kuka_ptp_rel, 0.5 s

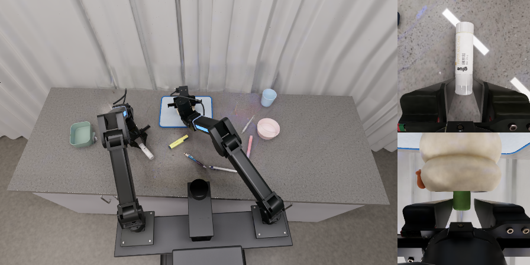R joints 33 164 122 20 27 10, 631 63 121, 93 7 -35, -7 100 0, 35. L joints 10 153 108 -62 10 -28, 396 286 21, -27 -23 -94, -64 77 0, 24. Camera -148 28 1116, 49 -3 -87, -6 -100 0

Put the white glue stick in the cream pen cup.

R: PTP_REL {A1 1.18, A2 -8.32, A3 -14.22, A4 4.98, A5 1.37, A6 -1.70}
R: GRIP(34.1)
L: PTP_REL {A1 -2.96, A2 -10.47, A3 -5.28, A4 0.87, A5 -2.41, A6 0.13}
L: GRIP(0.0)
